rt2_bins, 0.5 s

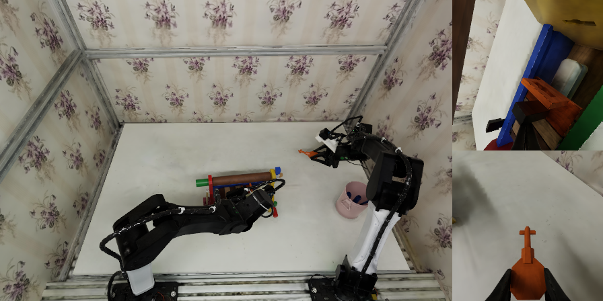R 471 -317 95, 40 70 -59, 86 -50 -1, 33. L 300 -3 101, 83 -4 -55, -51 -43 -74, 0. Camera -149 59 875, 64 -2 -77, -2 -100 0

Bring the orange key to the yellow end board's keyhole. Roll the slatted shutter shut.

0 83 161 132 130 129 158 199 129 127 128 127 128 128 255
